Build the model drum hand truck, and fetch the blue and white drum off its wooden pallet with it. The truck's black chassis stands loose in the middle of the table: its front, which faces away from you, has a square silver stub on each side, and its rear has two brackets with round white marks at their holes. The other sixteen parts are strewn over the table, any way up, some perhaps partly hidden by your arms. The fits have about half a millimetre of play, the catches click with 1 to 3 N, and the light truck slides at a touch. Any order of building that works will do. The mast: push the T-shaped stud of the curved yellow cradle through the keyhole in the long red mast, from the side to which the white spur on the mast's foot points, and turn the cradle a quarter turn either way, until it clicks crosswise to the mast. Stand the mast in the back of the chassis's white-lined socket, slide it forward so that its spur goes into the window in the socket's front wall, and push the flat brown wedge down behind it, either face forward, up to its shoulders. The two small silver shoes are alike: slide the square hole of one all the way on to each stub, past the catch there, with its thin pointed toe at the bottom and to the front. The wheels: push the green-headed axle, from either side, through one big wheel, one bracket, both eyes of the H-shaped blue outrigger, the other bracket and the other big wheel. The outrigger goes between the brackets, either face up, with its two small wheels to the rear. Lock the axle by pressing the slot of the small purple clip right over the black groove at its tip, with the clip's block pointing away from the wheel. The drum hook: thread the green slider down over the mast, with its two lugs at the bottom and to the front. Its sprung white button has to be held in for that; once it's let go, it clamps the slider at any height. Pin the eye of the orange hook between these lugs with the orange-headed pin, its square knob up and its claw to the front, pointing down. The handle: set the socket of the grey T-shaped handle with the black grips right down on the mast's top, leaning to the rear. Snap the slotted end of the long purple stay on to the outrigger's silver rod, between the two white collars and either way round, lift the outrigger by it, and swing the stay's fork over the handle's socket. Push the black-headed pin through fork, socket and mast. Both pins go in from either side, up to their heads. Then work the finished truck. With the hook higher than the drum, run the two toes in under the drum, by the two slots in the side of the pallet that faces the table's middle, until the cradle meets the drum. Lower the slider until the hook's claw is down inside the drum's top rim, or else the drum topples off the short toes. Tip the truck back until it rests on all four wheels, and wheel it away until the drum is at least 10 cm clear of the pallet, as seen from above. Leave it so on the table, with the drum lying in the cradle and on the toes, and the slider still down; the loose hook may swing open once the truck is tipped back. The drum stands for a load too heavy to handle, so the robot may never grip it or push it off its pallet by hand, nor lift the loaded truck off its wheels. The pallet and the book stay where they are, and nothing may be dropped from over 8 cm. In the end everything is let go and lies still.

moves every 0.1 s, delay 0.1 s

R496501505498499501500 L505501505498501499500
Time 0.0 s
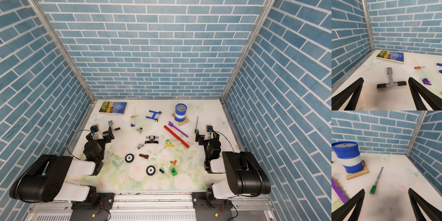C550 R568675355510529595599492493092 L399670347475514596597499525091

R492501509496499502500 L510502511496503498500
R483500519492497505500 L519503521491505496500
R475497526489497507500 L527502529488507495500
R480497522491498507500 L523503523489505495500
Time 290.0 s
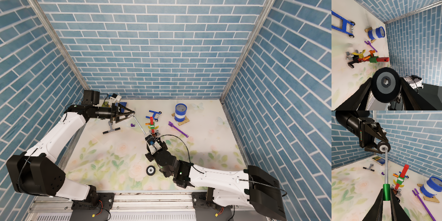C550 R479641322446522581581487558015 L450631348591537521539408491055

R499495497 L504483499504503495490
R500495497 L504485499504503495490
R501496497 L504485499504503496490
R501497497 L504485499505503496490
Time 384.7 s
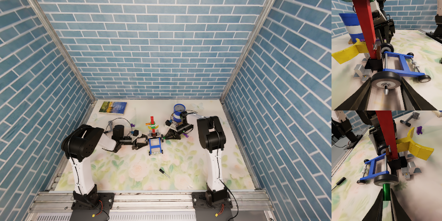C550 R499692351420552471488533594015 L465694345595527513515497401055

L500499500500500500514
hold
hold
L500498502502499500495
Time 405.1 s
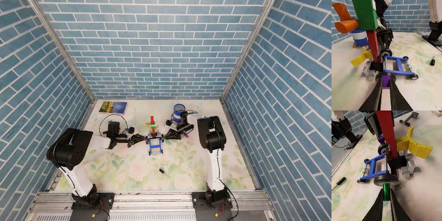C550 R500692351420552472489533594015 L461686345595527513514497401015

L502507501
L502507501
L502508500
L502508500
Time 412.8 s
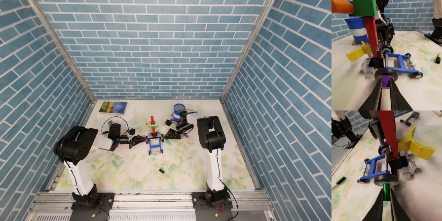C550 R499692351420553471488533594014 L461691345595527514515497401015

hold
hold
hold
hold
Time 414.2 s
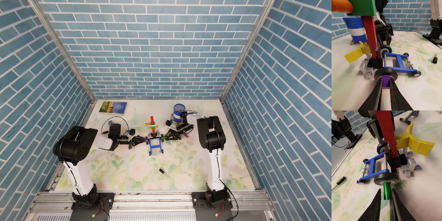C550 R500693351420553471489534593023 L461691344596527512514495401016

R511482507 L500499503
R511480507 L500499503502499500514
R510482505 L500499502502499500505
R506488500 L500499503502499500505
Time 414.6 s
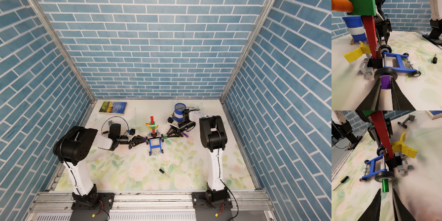C550 R504687355420553472490533594023 L461691344596527512514495401024

R503493497 L500499503
R500497496 L500498503
R500498498 L500497502
R499498499 L500490502
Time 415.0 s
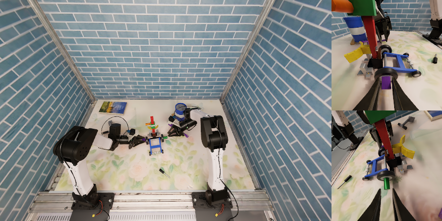C550 R504686354420553471489534593023 L461690344596527512514496401025

R499498499 L500484501
L498479504499498501500
L497477506497495502500
L492487512493490505500
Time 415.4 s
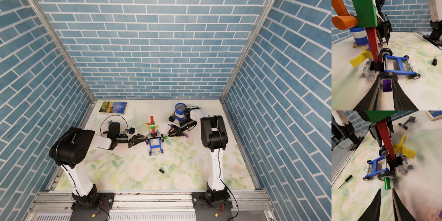C550 R504686354420553471489534593023 L461684345595528515516498401025

L488495519490485507500
L484505524488481509500
L480510527486478510500
L478511528487476510500
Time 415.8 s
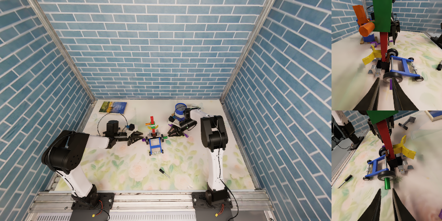C550 R504686354420553471489534593023 L458685349590536525530491405025

L475509529487475509500
L473507528488474509500
L471506528489474508500
L470505527490473508500
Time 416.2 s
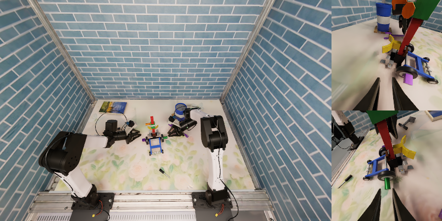C550 R504686354420553471489534593023 L450688355577549541554483418025

L468505526490473508500
L466503525491472507505
L464502524492472507505
L462500522493472507500
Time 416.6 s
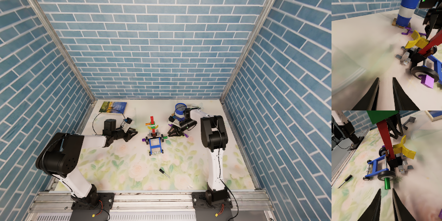C550 R504686354420553471489534593023 L441691359561559553574481436029

L461499521493471507500
L460498519494471506500
L459497518495471506500
L458496516496470506500
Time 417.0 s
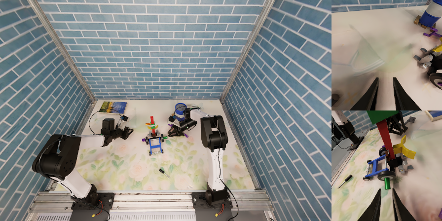C550 R504686354420553471489534593023 L432692362542566562589482459029

L457494514496470506500
L456492513497470506500
L454490511498470506500
L453489509499470506500
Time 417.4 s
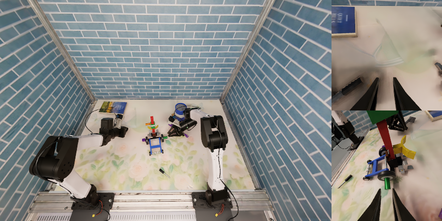C550 R504686354420553471489534593023 L421692363521571567598486484029

L454489506500469506500
L455487504501470505500
L458486503501472505500
L464486503502477504500
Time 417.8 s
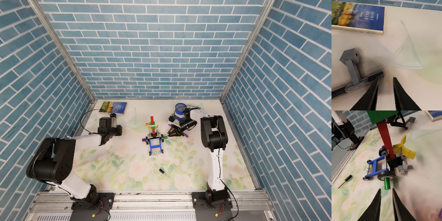C550 R504686354420553471489534593023 L413691362502573568599491507029

L469486503502480504500
L473487502503483504500
L476487502503485504500
L479486502503487503500
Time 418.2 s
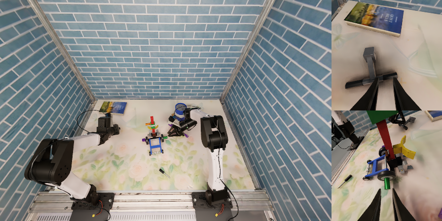C550 R504686354420553471489534593023 L407689362488573568597494523029

L481487502503488503500
L484487502503490502500
L484487503503491502500
L484487503503491502500
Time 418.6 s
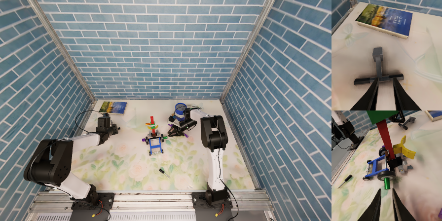C550 R504686354420553471489534593023 L404689361483573567595496529029

L485487503503491503500
L488487503503493502500
L490488503503494502500
L492488504503495501500
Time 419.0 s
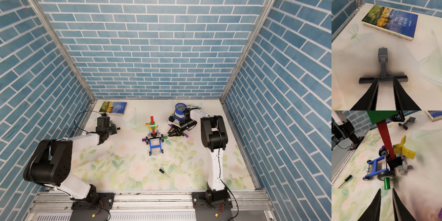C550 R504686354420553471489534593023 L402688361480572566594496533029

L493489504503496501500
L493489504503496501500
L494489504502497501500
L494490504502497501500
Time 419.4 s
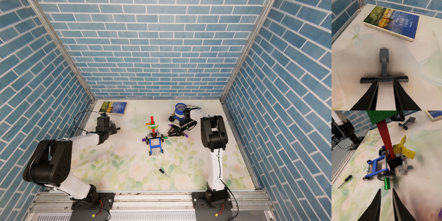C550 R504686354420553471489534593023 L401687361478571567594496535029

L496493503
L498499500
L499502498
L500502499
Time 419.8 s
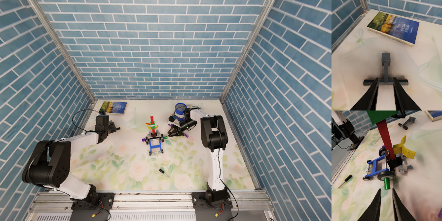C550 R504686354420553471489534593023 L401685362476570567593497536029

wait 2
L500506501
L499510503
L498516506
L498521509
L499523509
L500516507
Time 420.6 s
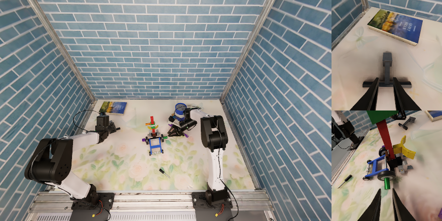C550 R504686354420553471489534593023 L399690363475571566593497538029

L501511508
L501510508
L501514508
L501515507
